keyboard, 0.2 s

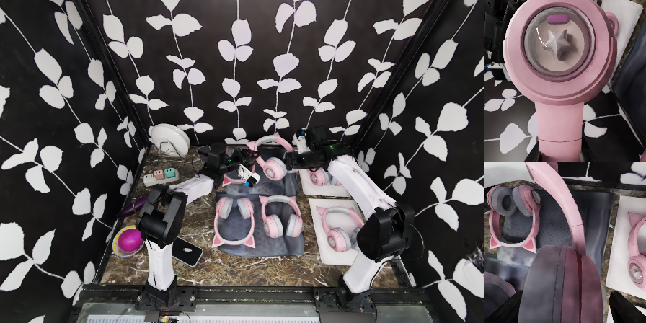R 222 671 555, -23 81 54, 97 14 20, 78. L 70 658 570, 89 12 43, -17 98 8, 31. Camera 897, 1 77 64, 100 -2 0

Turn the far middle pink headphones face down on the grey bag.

R> a1 f5 w3 L> x31
